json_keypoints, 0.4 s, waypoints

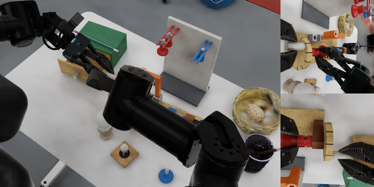R 507 47 99, 47 30 -83, 84 12 53, 19. L 512 159 123, 12 -84 -53, -99 -15 1, 19. Camera 18 -325 967, 47 34 -81, 59 -81 0
{"right": {"points": [450.4, 11.5, 198.6, 490.9, 44.9, 89.0, 523.5, 49.7, 109.3]}, "left": {"points": [496.8, 259.8, 186.5, 492.4, 156.2, 123.1, 530.6, 161.9, 122.9]}}

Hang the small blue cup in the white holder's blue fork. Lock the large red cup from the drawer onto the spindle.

{"right": {"points": [450.3, 11.4, 198.6, 498.7, 46.0, 93.9, 515.5, 48.5, 104.4]}, "left": {"points": [495.1, 259.6, 187.6, 499.7, 157.3, 124.3, 519.5, 160.2, 124.1]}}
